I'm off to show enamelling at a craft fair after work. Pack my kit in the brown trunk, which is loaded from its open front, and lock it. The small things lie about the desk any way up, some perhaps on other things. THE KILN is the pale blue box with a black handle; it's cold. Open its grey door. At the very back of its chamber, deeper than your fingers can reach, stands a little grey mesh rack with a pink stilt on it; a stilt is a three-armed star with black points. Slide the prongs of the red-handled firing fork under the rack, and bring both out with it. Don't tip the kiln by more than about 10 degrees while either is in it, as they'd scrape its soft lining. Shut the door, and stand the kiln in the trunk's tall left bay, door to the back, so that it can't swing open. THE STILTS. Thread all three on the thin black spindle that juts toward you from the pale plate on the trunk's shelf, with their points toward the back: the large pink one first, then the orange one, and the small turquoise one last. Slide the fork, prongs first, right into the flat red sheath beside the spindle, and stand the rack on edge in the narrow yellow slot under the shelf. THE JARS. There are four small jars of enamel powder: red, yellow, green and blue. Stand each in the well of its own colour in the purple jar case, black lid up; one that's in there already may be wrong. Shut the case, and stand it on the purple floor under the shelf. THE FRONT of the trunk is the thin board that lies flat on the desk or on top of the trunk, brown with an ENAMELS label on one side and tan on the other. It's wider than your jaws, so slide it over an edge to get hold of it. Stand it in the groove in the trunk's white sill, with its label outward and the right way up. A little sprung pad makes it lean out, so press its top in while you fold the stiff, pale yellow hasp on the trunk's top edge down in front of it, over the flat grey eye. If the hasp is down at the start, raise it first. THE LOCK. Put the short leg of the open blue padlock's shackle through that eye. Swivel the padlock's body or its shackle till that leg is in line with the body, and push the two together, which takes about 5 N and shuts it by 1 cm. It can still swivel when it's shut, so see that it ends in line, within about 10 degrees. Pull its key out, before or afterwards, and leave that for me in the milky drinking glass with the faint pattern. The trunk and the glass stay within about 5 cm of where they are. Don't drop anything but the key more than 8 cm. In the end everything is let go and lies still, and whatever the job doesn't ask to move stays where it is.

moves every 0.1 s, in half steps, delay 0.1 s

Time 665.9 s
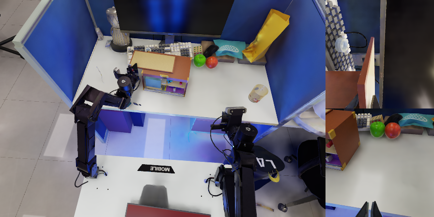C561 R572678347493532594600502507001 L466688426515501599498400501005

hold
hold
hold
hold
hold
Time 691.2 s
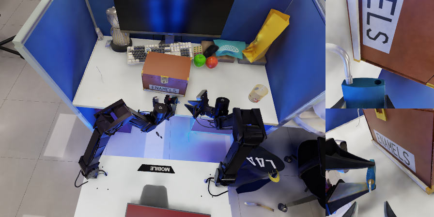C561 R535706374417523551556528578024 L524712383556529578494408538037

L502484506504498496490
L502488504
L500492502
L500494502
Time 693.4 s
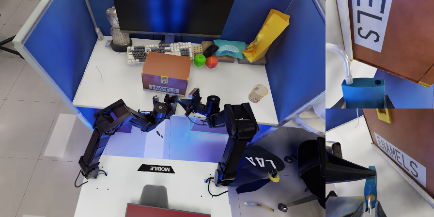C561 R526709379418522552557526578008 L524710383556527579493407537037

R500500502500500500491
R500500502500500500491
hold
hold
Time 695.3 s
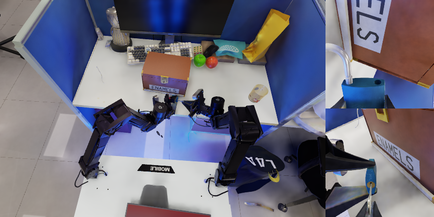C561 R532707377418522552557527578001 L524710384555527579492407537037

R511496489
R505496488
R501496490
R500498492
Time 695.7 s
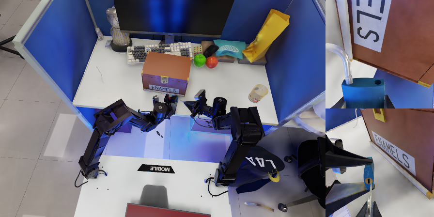C561 R533707376418523553558527577001 L524710383556527579492407537037

R500498494
R500498494
R498498494
R498498494
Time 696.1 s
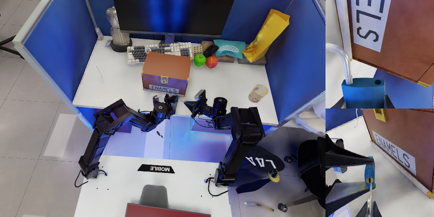C561 R533707375418522553557527578001 L524710383556527579492407537037

hold
hold
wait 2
R522488505496516496499 L495496490509500514490
R547476511490532493499 L493494480520500529490
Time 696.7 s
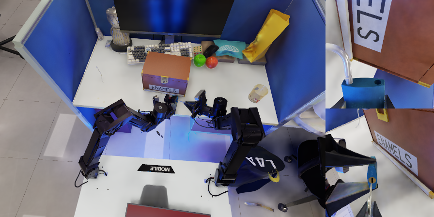C561 R534706375419523554558527577001 L524710383555527579494407536037

R594472525485546489499 L487482479533502550490
R626478529481554487499 L481468487544502564490
R642482530481554487499 L474462501550502571490
R642482530481550489499 L472466510550502575490
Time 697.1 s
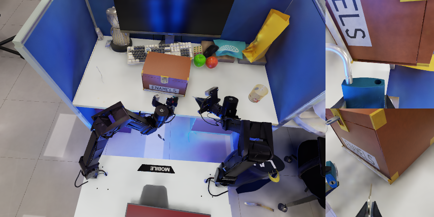C561 R555699380441534574581527552001 L522706380548525584528405512037

R642484528483548489499 L473466516548502575490
R640484528483546489499 L475462519548502575490
R642484526483546487499 L477458525550504575490
R642484526485546487499 L476456533550504575490
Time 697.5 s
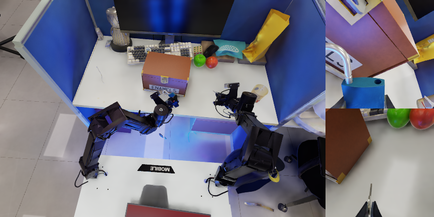C561 R582694386468544584594524523001 L518700383540520589568429485037

R644490526483546489499 L478452539552502573490
R644492526483546489499 L480452541552502571490
R646492524483548489499 L487460549552502571490
R646492524483548489499 L493476556548504571490
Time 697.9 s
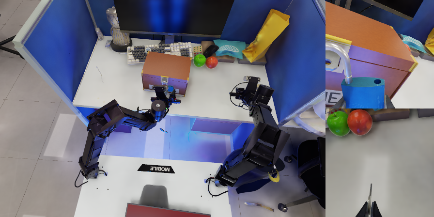C561 R609691391497554584598517493001 L514693392536508593591473468037

R645494522483552489499 L496496536531504546490
R645496522483554487499 L499508512515502521490
R623514517483554487499 L500516502506500508490
R603530510485554489499 L500518500
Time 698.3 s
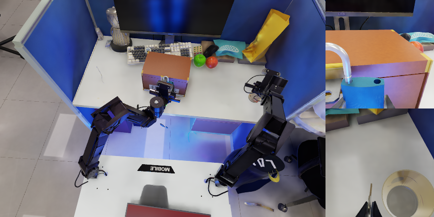C561 R635691397528560575592506461001 L514694396536504593593496464037

R558548503490536495499 L498514500
R524554501498518496499 L498508500
R508542504502506498499
R506530506
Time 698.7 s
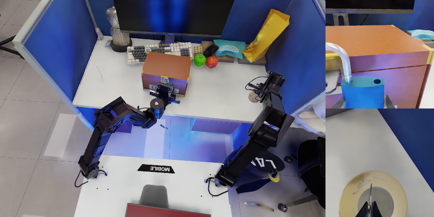C561 R641702396539564566586502449001 L514696396536503593593497464037

R506510506
R506502504
R506498504
R506498504
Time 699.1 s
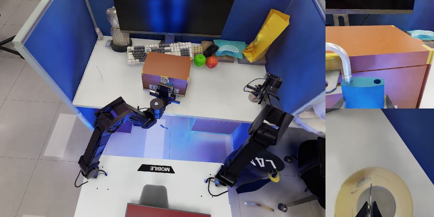C561 R642703397539563567586502448001 L514696396536503593593497464037

R504498502
hold
hold
hold
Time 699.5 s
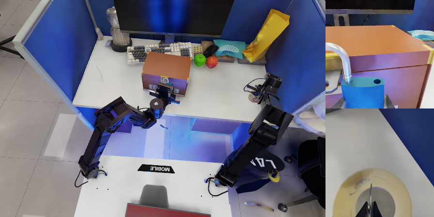C561 R642703397540563567585502447001 L514696396536503593593497464037

hold
R500498502500500500514
R500500500500500500511
R500502500500500500507
hold
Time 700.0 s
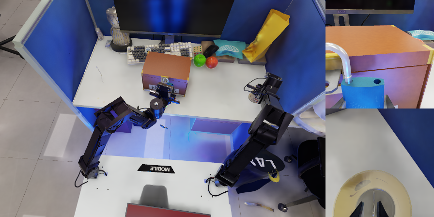C561 R642702397540563567585502447011 L514696396536503593593497464037

hold
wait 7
L500502500
L502504500500500498490
L502508500
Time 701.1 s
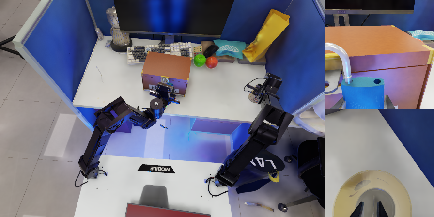C561 R642703397540563567585502447011 L514696396536502593593497464037

L502510500
L502512500
L502512500
L502514500
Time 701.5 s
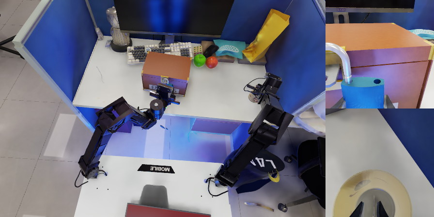C561 R642703397540563567585502447011 L514699396536503593593497464037

L502514500
L502512500
L500510500
L500504500
